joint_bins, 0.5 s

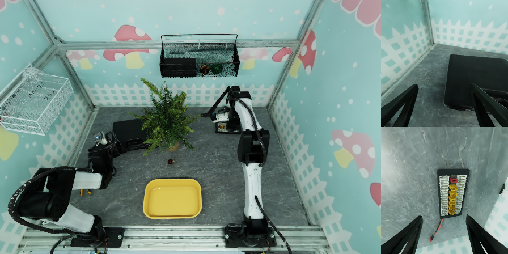R joints 2 143 141 -76 0 -84, 526 -288 84, 19 -1 -98, 98 -7 19, 73. L joints -3 90 22 51 -23 -6, 389 343 111, 91 33 -27, 34 -94 0, 91. Camera -124 -66 873, 63 0 -78, 0 -100 0

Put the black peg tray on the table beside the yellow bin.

127 139 110 155 128 126 211 128 128 128 128 128 128 255
